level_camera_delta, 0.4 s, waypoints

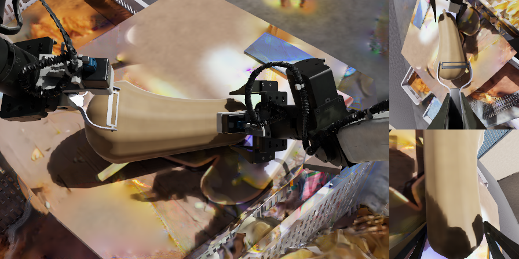R -21 661 499, -78 44 45, 8 -64 77, 93. L -246 458 409, 26 91 32, -9 35 -93, 17. Camera 702, -12 80 59, 99 15 0

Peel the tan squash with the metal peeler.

R498501498505501499501 L500500500500500500483
